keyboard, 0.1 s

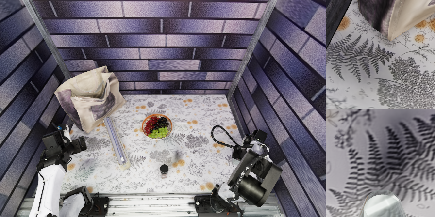R 424 818 352, 12 97 22, 89 -1 -46, 45. L -446 720 383, -24 68 70, 94 0 33, 94. Camera 870, 1 76 65, 100 -1 0

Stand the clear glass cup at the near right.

R> x5
